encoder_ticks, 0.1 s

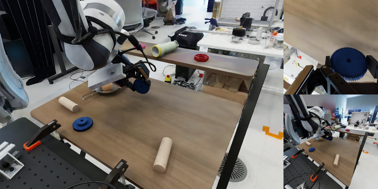R joints -14 38 20 -117 -108 150 78, 635 41 60, 53 -29 -80, -24 85 -47, 62. Camera 185 -321 401, 65 53 -55, 61 -79 -4
1894,2482,2272,717,818,3757,2931,62

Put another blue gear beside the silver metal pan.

1877,2452,2297,667,670,3745,3215,23
